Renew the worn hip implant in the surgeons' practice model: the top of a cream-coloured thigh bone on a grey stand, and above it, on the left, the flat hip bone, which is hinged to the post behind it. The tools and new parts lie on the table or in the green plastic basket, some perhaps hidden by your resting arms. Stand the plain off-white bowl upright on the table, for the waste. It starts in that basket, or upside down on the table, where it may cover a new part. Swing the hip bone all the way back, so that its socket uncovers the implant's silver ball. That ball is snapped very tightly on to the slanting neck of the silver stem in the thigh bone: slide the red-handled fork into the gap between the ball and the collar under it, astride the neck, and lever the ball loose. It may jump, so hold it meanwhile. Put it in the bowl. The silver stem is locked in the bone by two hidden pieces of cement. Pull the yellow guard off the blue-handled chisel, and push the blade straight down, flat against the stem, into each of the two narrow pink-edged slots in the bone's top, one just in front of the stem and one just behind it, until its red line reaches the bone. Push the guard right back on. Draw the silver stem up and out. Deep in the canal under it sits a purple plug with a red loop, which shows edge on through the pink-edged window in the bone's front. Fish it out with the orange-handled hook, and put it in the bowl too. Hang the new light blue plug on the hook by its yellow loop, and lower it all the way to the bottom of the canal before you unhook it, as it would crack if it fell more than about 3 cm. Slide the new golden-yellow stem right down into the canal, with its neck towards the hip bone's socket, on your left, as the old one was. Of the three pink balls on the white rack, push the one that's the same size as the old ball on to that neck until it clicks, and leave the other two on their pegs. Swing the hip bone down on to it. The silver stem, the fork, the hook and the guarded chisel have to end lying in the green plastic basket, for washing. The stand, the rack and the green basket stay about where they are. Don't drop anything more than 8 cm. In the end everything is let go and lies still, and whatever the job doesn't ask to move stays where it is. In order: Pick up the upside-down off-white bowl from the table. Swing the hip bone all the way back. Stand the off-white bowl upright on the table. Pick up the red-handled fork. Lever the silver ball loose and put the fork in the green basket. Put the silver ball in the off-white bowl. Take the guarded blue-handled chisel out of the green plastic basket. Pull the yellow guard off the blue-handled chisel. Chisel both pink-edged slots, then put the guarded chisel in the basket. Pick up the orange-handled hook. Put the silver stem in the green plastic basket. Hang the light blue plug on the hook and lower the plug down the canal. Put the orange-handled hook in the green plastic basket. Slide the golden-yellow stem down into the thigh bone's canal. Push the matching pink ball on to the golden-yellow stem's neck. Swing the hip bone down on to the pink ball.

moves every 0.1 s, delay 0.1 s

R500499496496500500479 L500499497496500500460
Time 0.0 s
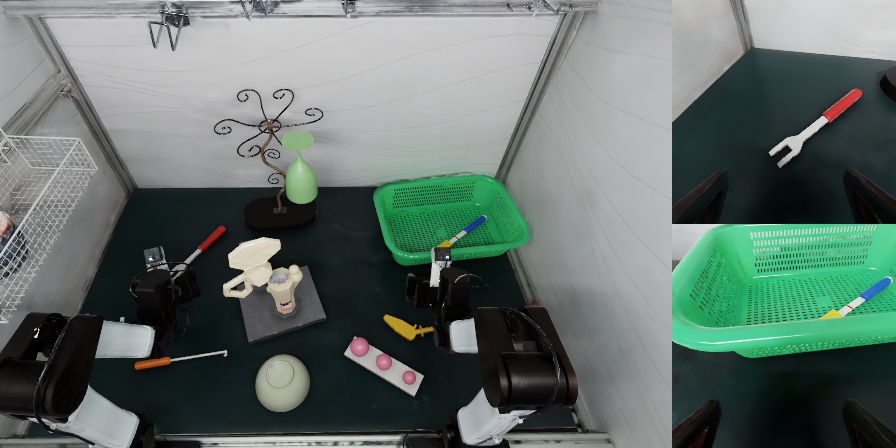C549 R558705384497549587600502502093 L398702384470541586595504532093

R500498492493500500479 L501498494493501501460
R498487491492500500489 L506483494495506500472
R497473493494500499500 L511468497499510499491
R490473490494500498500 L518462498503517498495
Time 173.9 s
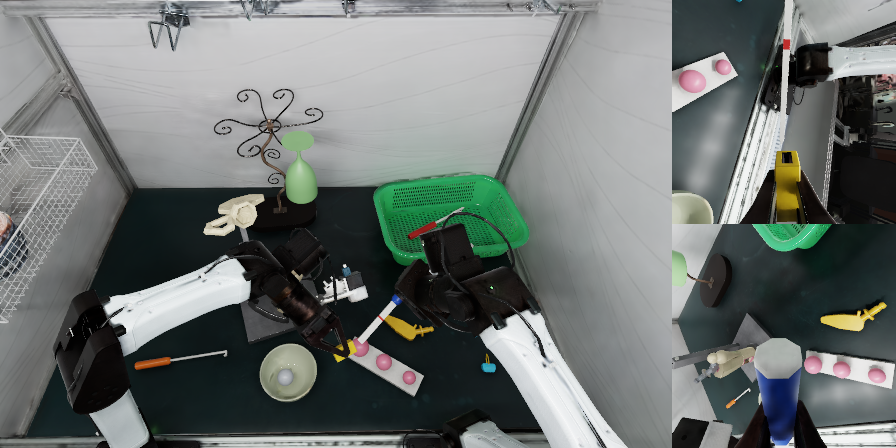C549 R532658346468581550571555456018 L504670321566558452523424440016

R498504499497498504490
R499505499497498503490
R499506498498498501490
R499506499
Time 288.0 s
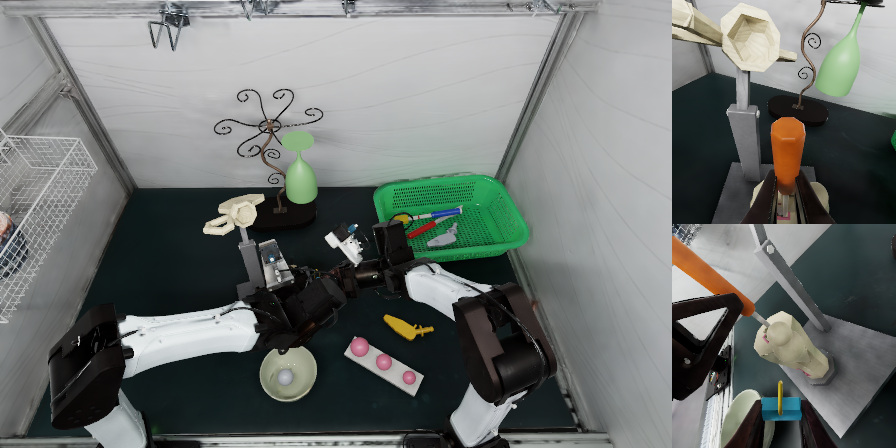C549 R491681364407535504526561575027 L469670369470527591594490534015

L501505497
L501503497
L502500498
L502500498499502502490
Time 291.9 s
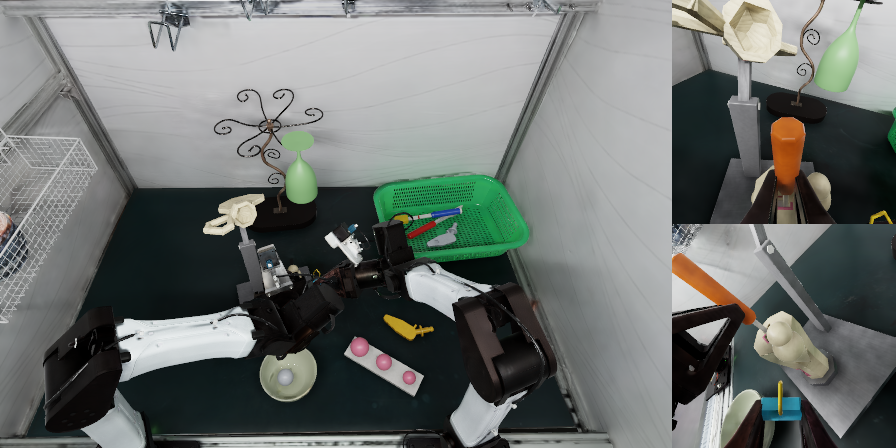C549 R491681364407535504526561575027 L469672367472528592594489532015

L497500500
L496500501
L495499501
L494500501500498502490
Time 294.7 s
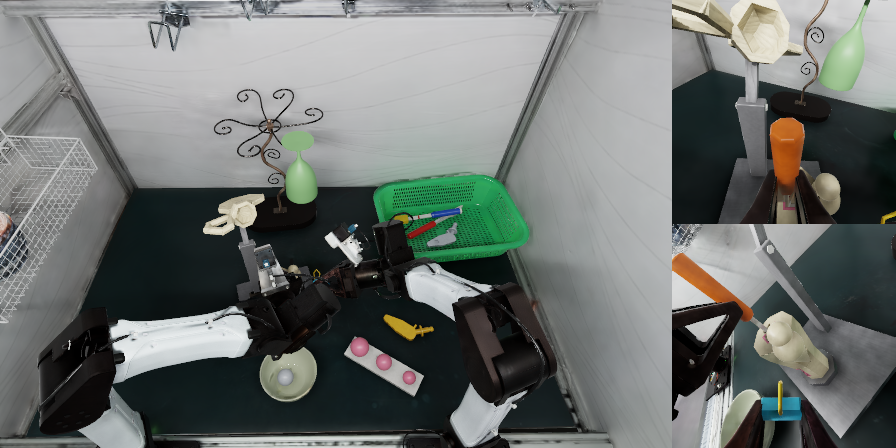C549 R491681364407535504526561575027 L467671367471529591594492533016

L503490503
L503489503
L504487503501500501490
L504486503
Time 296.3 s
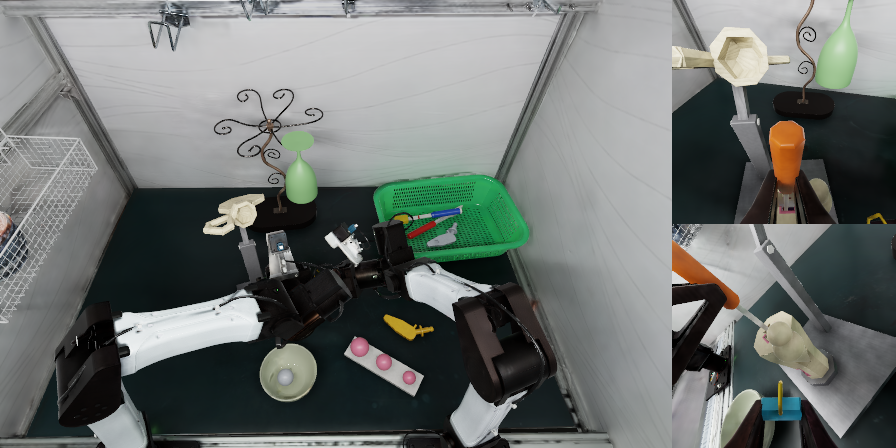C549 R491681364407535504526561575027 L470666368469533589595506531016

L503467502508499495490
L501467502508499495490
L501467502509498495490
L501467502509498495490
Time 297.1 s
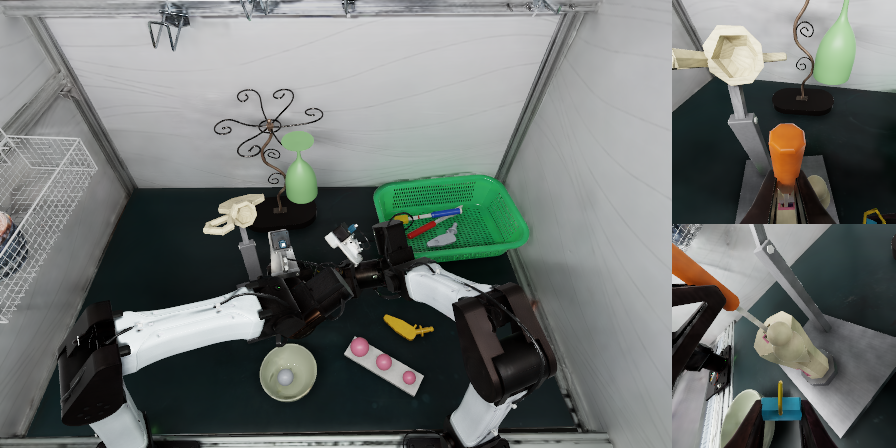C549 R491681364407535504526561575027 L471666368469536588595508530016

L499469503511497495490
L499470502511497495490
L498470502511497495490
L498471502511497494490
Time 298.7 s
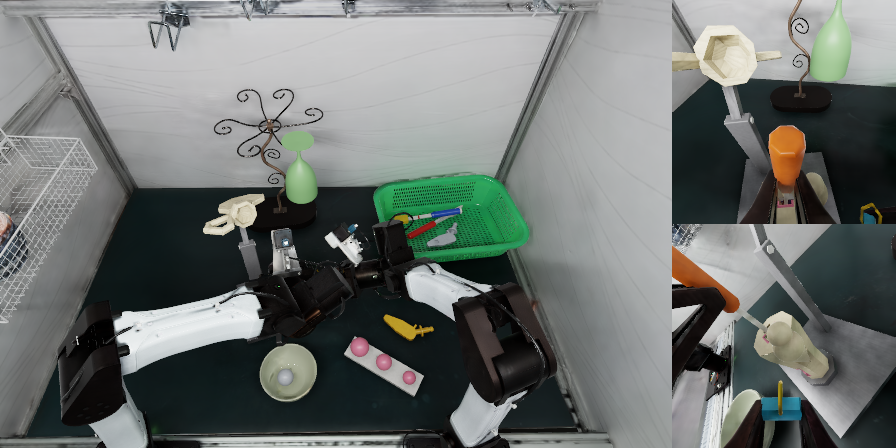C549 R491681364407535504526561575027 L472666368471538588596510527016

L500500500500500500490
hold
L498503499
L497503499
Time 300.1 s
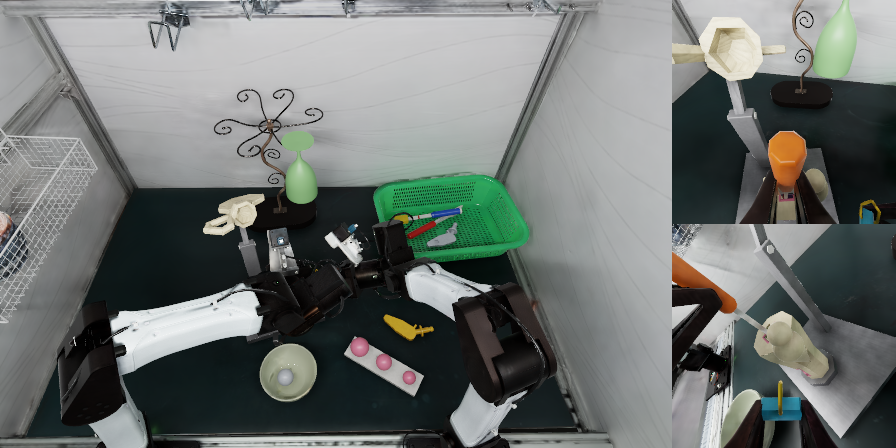C549 R491681364407535504526561575027 L471666367471541586595507529016

L498509506505495498490
L498510506505495497490
L497511507505495496490
L496511507505495495490
L496511507506495494490
L495512506506495495490
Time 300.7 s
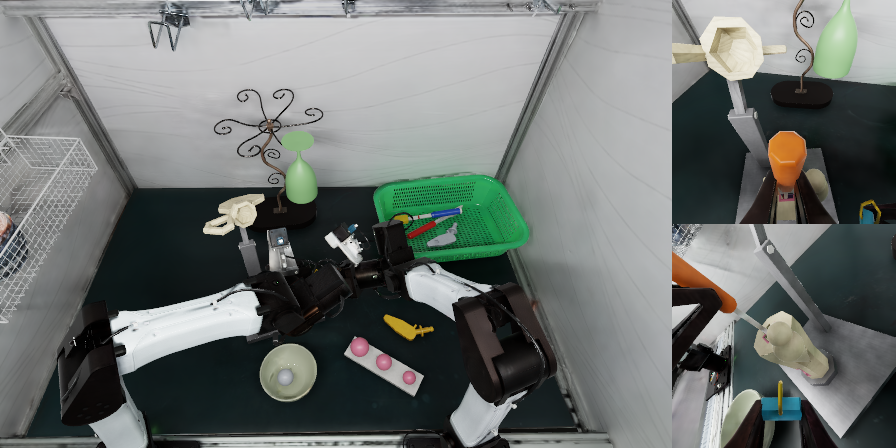C549 R491681364407535504526561575027 L471666367471541586595507529016

L494512506506495494490
L494512506506495494490
L494512506505495495490
L495512506505495495490
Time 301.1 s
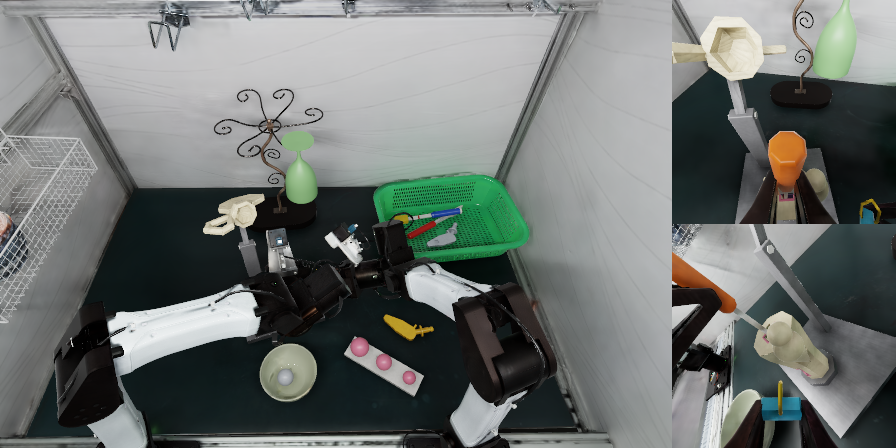C549 R491681364407535504526561575027 L471666367472541587596506529016

L495512506505494495490
L495513506505494495490
L495512506505494495490
L497512506505495496490
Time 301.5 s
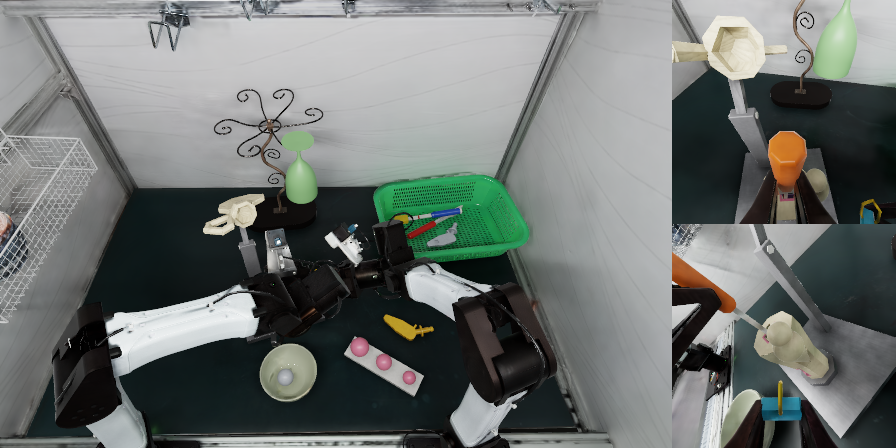C549 R491681364407535504526561575027 L470666367472541587596503529016

L499511505504496498490
L500511504502497500490
L500511503
L501511503
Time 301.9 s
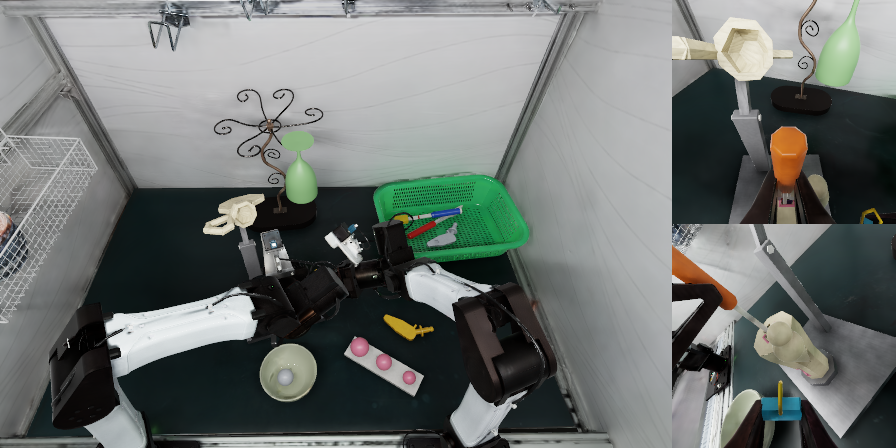C549 R491681364407535504526561575027 L469666368470538588595499532016

L502511502
L502511502
L502511502
L503511502
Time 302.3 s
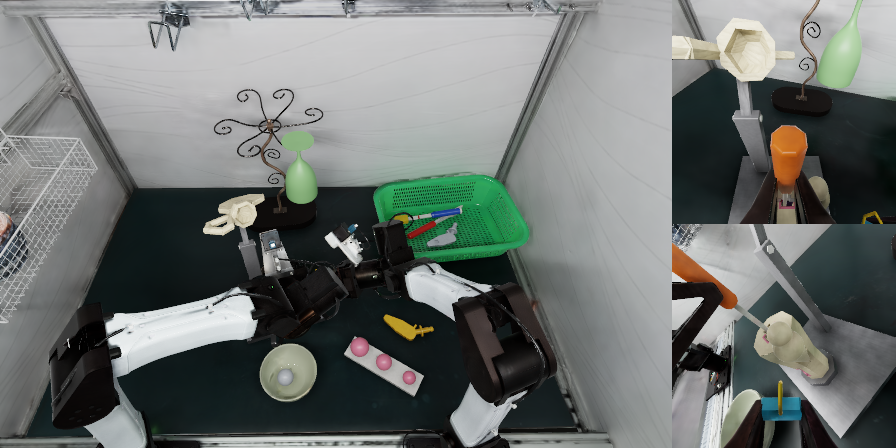C549 R491681364407535504526561575027 L469666368470537588595499533016

L503511502
L503511502
L503511502
L503511502
L504510501499500501490
L505510500500500501490
L505511500501501502490
L506512500
L505512502
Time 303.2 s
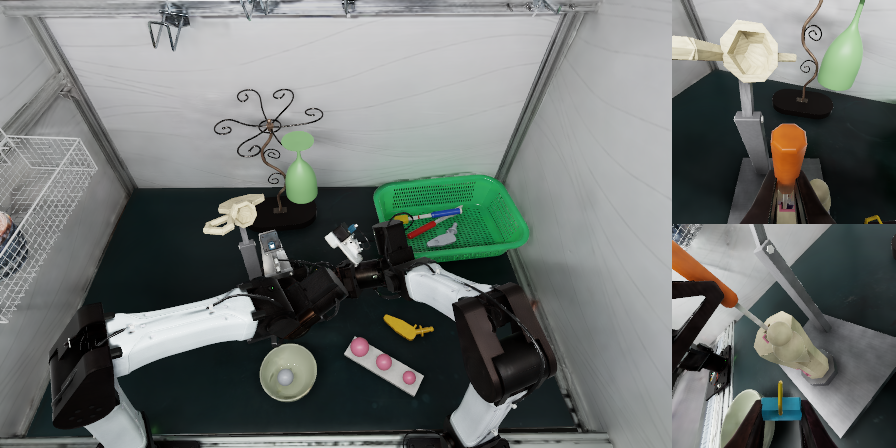C549 R491681364407535504526561575027 L469666368469535588594498534016

L504513503497501503490
L505513502496502502490
L505513501496502502490
L505513501496502502490
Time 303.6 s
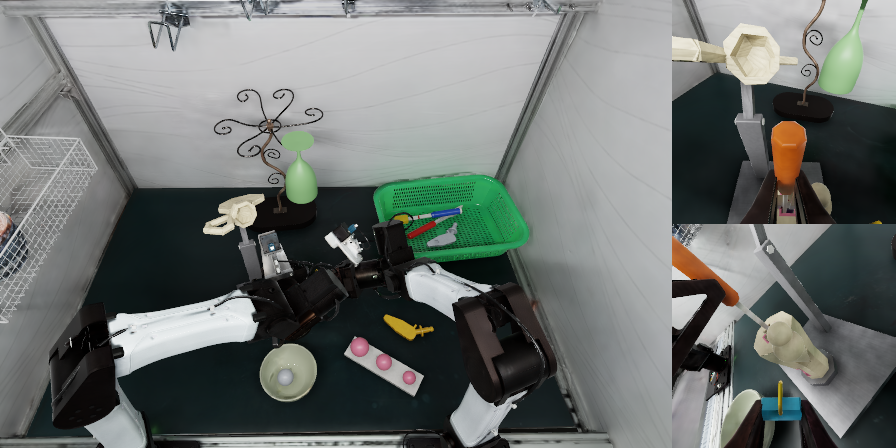C549 R491681364407535504526561575027 L468666368468533589594498534016

L505513501496502502490
L505513501496502502490
L505513501496502502490
L505513501496502502490
L505513501496502502490
L505513501496502502490
L505513501496502502490
L505513501496502502490
L505513501496502502490
L505513501496502502490
L505513501496502502490
L505513501495502502490
L505513501495502502490
L505513501495502502490
L507513500496503502490
L508512499497503503490
L508513499497503503490
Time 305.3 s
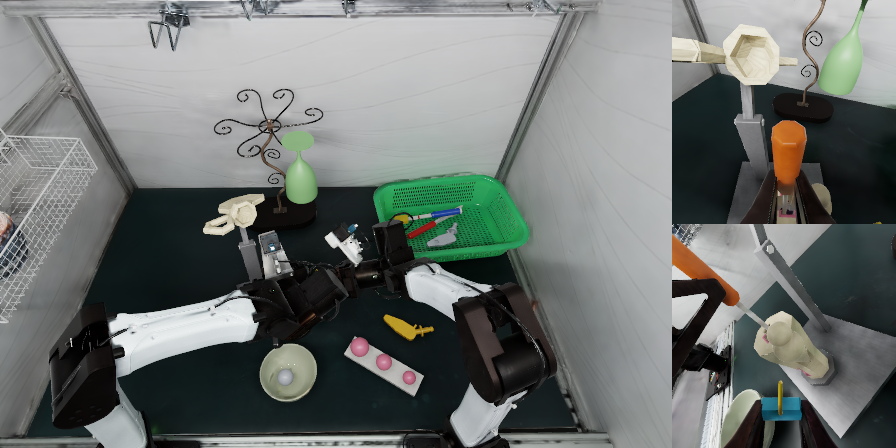C549 R491681364407535504526561575027 L469665369469531590594494535016

L504522495492505509490
L504525494492506510490
L504528494492506510490
L504529493490506510490
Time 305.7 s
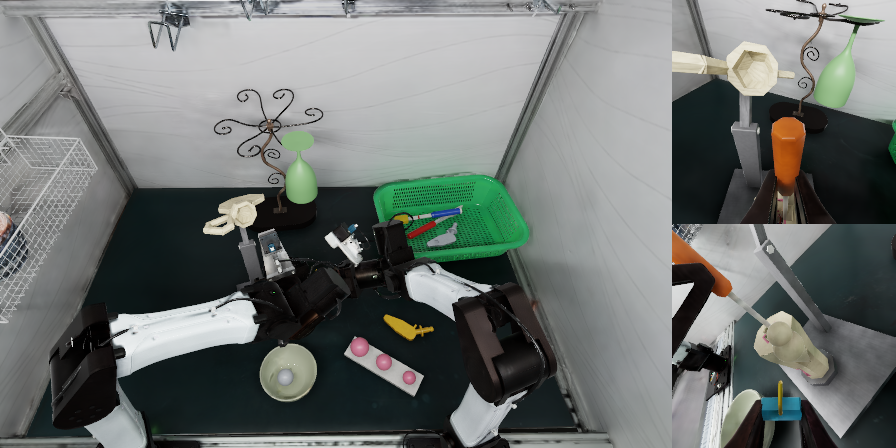C549 R491681364407535504526561575027 L470663369468526591593491535016

L503530493488507510490
L503530493487507510490
L503530493487507510490
L503530493486507509490
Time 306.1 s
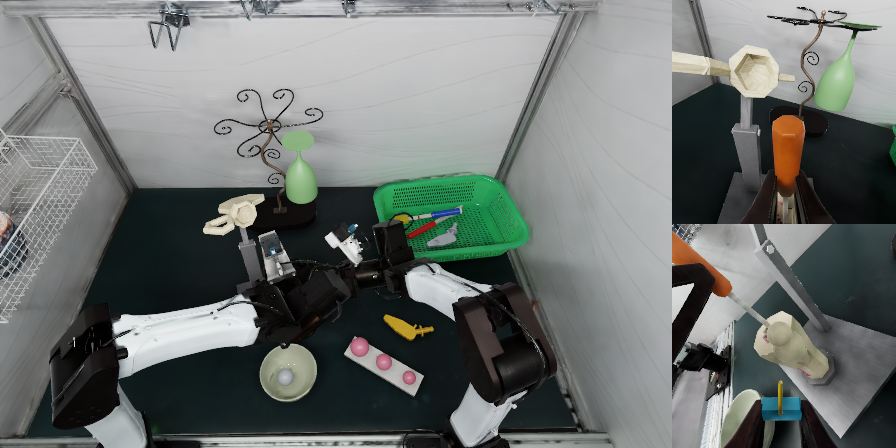C549 R491681364407535504526561575027 L470663369467523592593491536016

L503530493486507509490
L503530493486507509490
L503530493486507509490
L502529494486507509490
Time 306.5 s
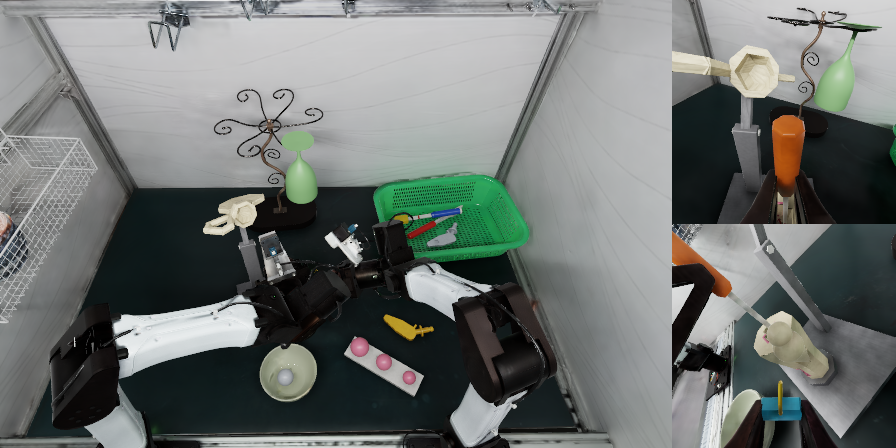C549 R491681364407535504526561575027 L470663369467522592593491536016

L502528495486507509490
L501527495486506509490
L501524495487506509490
L501522495488506509490
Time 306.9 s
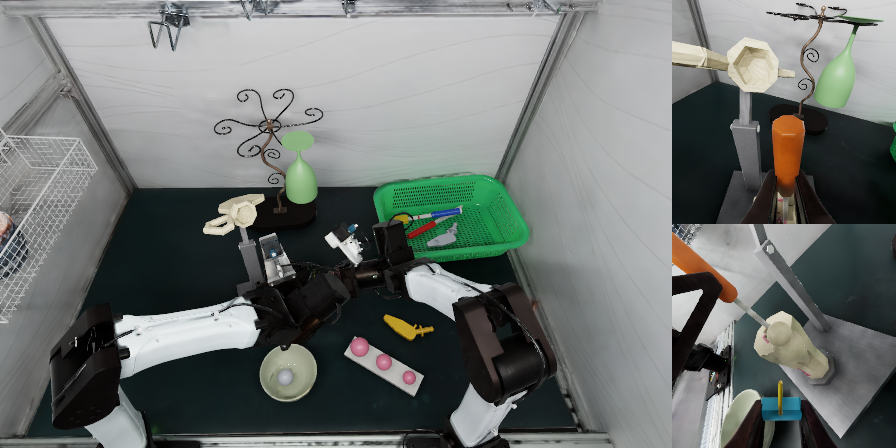C549 R491681364407535504526561575027 L470665369468524592593492535015

L500519495489505508490
L499515496491503507490
L499513496492503507490
L499510496494502507490
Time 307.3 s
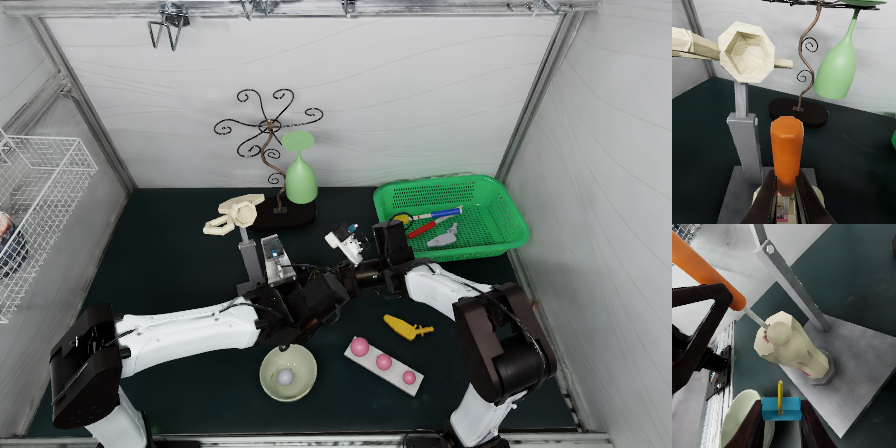C549 R491681364407535504526561575027 L470668369469528591594495533016

L499506496496502505490
L499501497498501504490
L499498498
L499498498
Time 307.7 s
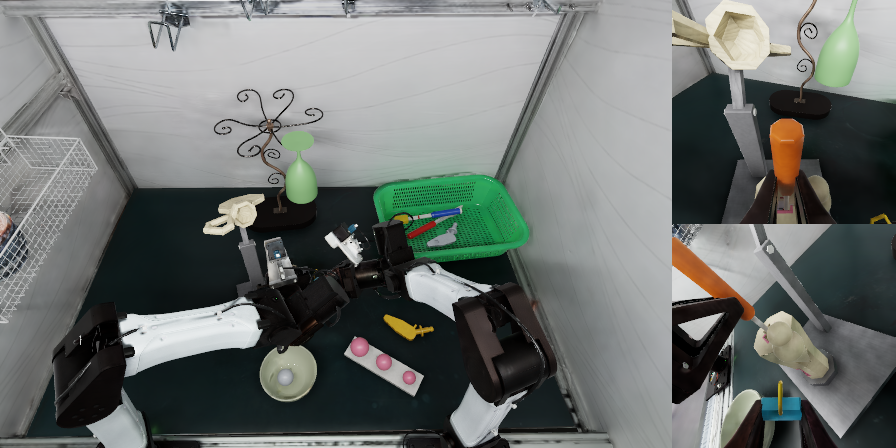C549 R491681364407535504526561575027 L470670368470531590595499532016

L499498498
L499498499
L499498499
L499498499
L499499499
L498499499
L498499500
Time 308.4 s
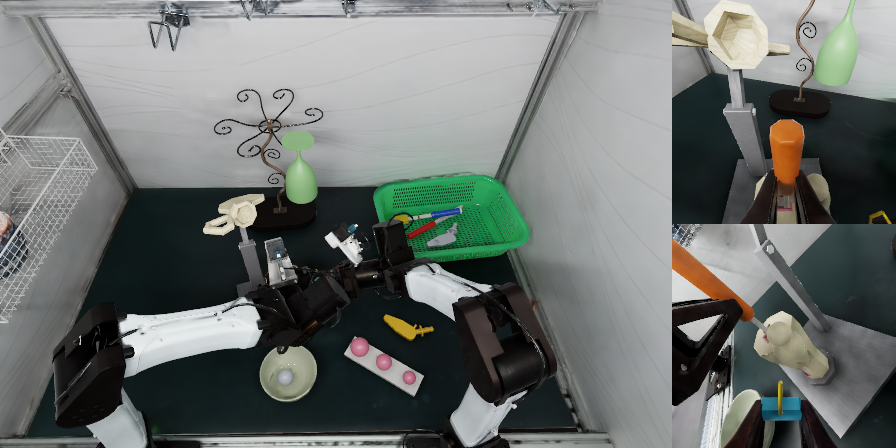C549 R491681364407535504526561575027 L470670368471532590595500531016

L498499500
L498499500
L498498500501499501490
L498498501502499500490
L498498501503498500490
L498498501505498499490
L498499501505498499490
L498499501506497499490
L496499502505497499490
L494499503505497498490
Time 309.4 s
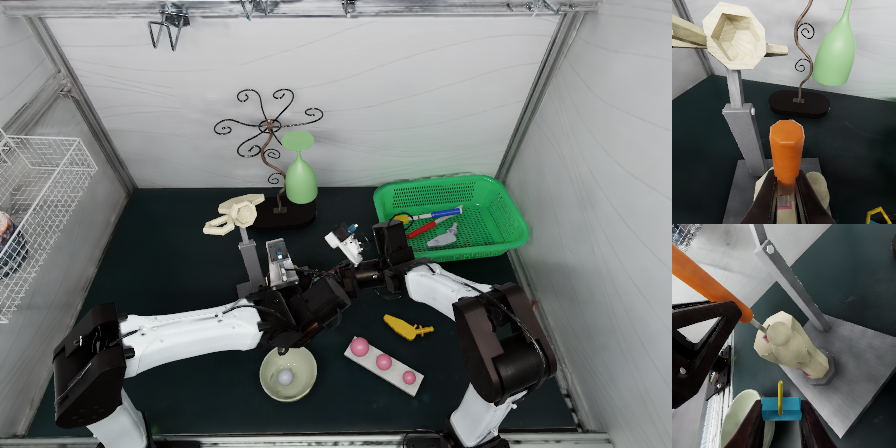C549 R491681364407535504526561575027 L471670368471531591595500531016

L494498503505497498490
L493497503505496498490
L493496503505496498490
L493496503504496498490
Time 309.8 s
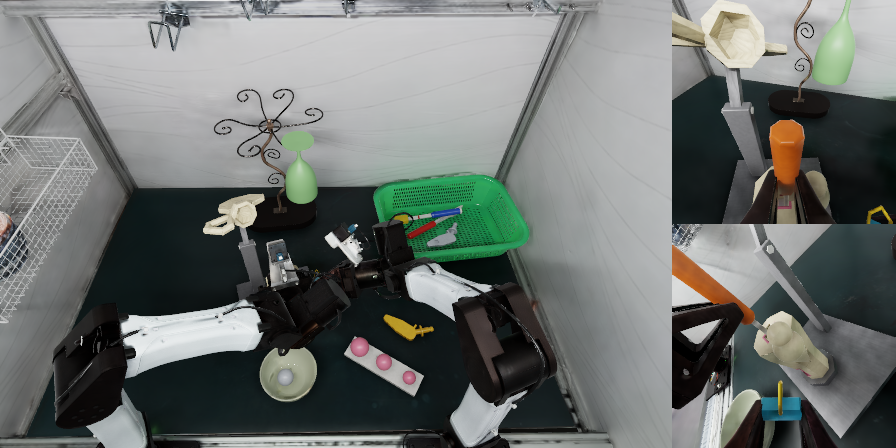C549 R491681364407535504526561575027 L471671368471531591595501530015

L493496503505496497490
L493495503505496497490
L494496503504496498490
L497494503504497496490
L500494503504498494490
L501494503504498495490
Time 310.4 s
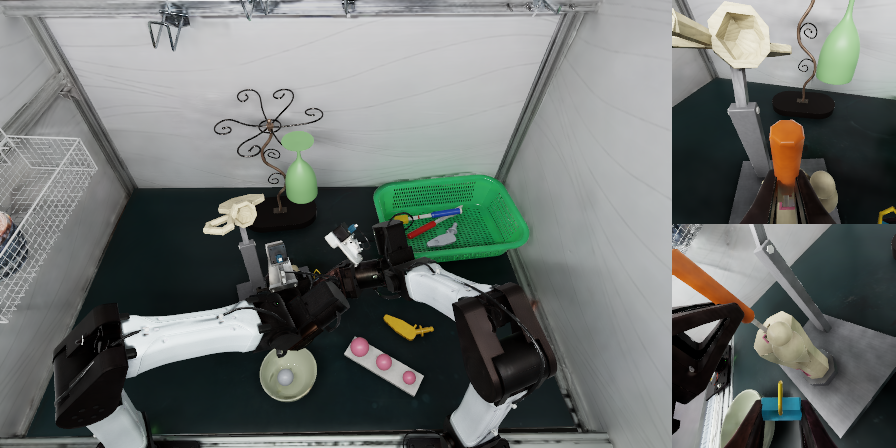C549 R491681364407535504526561575027 L469671367469529591595503531016

L501495502503499495490
L501496502502499495490
L501497502501500496490
L501498502
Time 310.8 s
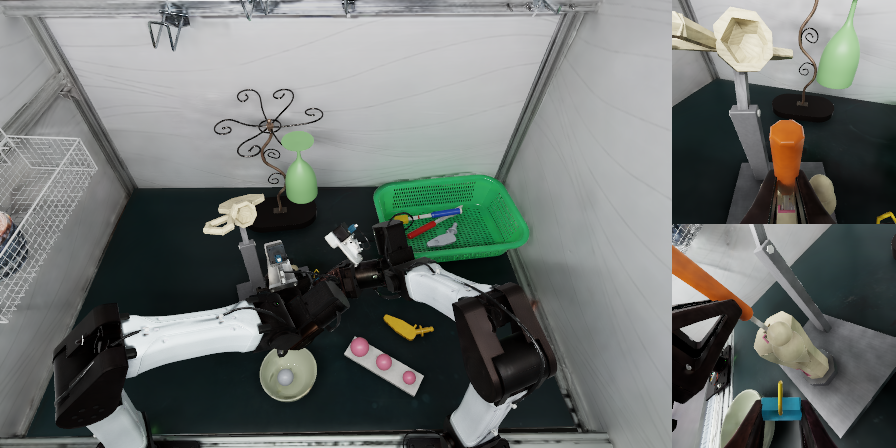C549 R491681364407535504526561575027 L469670368469528591595500533016

L500498501
hold
hold
hold
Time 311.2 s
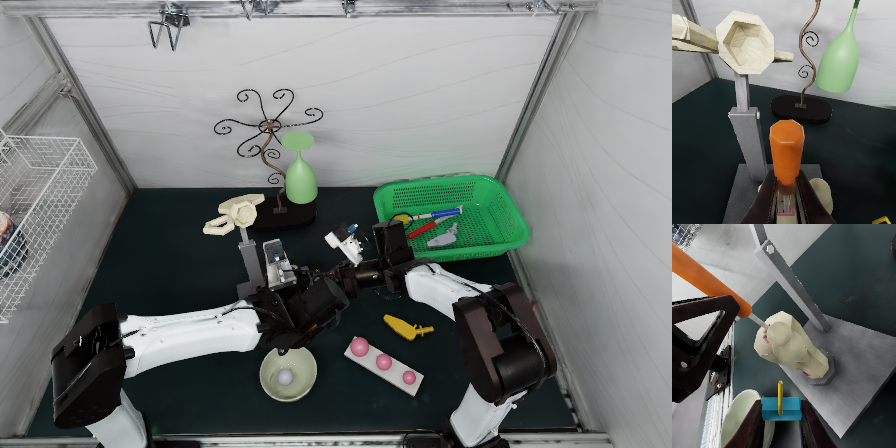C549 R491681364407535504526561575027 L469669368469527591594498533016

L501503500
L501503500
L501502500
L501502500
L501502500
hold
L501501500
L501499500
L501498500
L501496500
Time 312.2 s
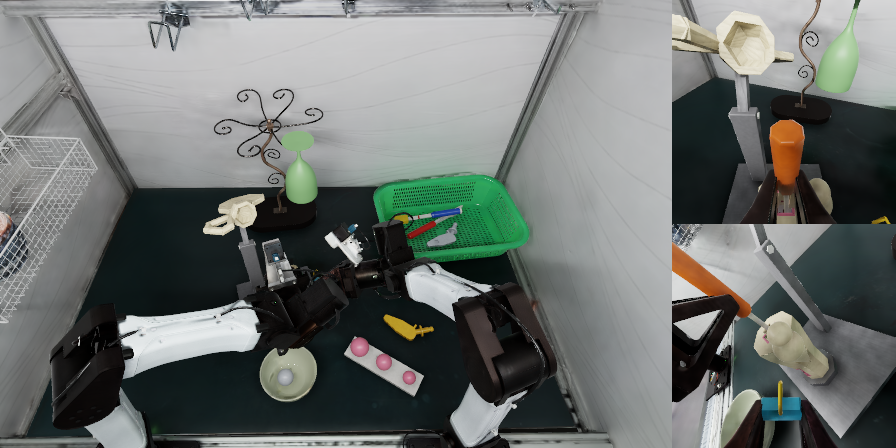C549 R491681364407535504526561575027 L469669368469528591594498533016

L501493500
L502491500
L502488500
L503485501
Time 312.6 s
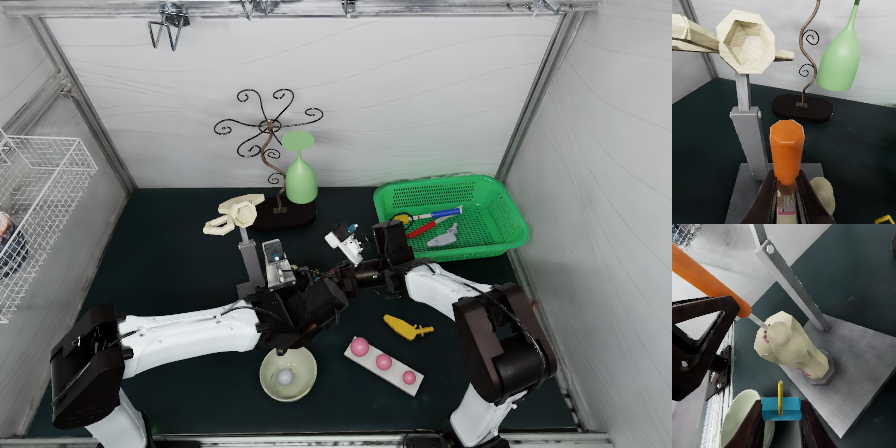C549 R491681364407535504526561575027 L469669368469528591595500533016

L503484501
L503484501
L503484501
L503486500
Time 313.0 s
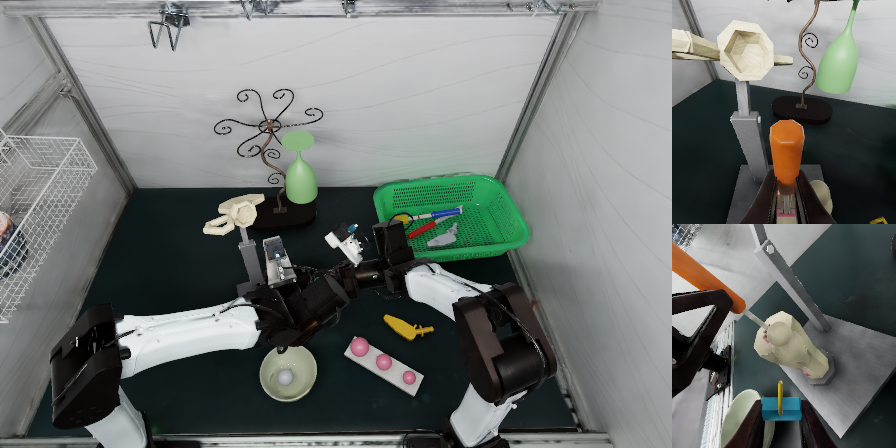C549 R491681364407535504526561575027 L469667368469528591595500533016

L503487501
L502489500
L503490500
L502490500
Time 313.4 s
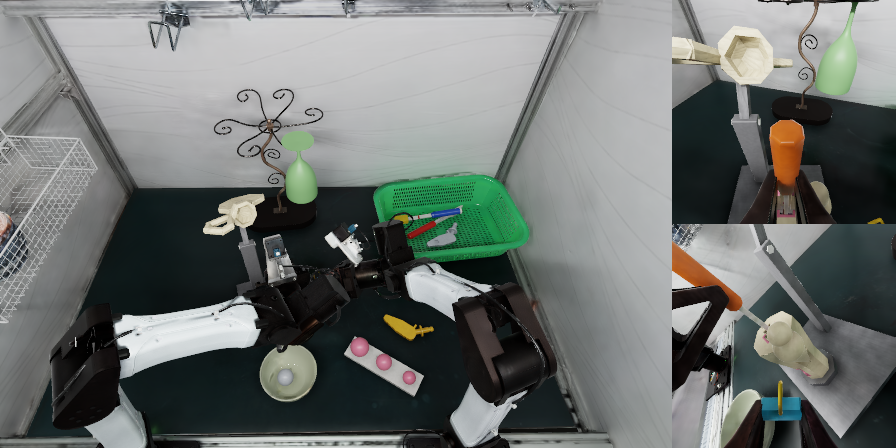C549 R491681364407535504526561575027 L469667368469528591595501533016

L503489501502500498490
L502491501
L502493500
L501496500
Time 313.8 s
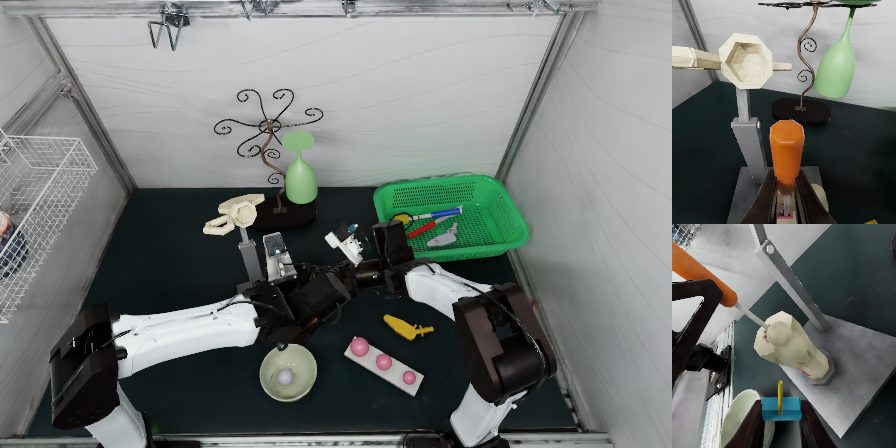C549 R491681364407535504526561575027 L470665368469528591595499533016

L501498500
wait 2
L499498500
L499497499
L499495499
L499492499
